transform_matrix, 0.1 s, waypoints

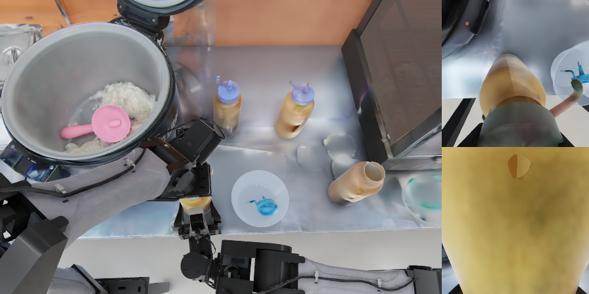R 225 116 62, 99 11 -6, 11 -99 0, 74. L 230 118 206, 13 -11 -99, 3 -99 12, 56. Camera 36 70 885, 40 -3 -92, -3 -100 2
right matrix: 0.058 0.113 0.992 0.225 0.005 -0.994 0.113 0.116 0.998 -0.001 -0.058 0.062; gripper: 0.074
left matrix: 0.991 0.035 0.128 0.230 0.049 -0.993 -0.111 0.118 0.124 0.116 -0.986 0.206; gripper: 0.056

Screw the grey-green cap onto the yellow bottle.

right matrix: 0.059 0.116 0.991 0.225 0.009 -0.993 0.116 0.116 0.998 0.002 -0.060 0.062; gripper: 0.034
left matrix: 0.999 0.051 0.009 0.229 0.051 -0.999 -0.005 0.118 0.009 0.005 -1.000 0.196; gripper: 0.015
